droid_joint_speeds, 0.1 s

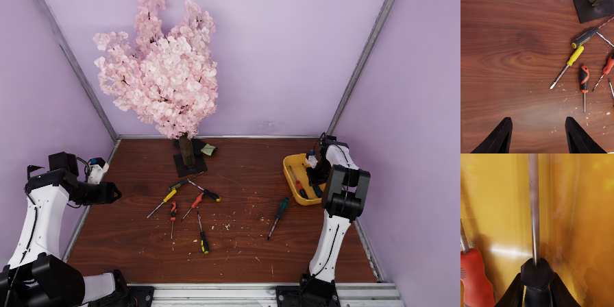R joints -16 130 105 -61 -1 -25, 432 -428 28, 5 2 -100, 15 -99 -1, 25. L joints 22 75 70 -66 17 18, 273 362 191, 42 -16 -89, -1 -98 18, 55. Camera -125 -54 860, 66 0 -75, 0 -100 0

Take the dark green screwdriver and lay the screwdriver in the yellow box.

[0.00, 0.00, 0.00, 0.00, 0.00, 0.00, 1.00, 0.00, 0.00, 0.00, 0.00, 0.00, 0.00, 0.36]
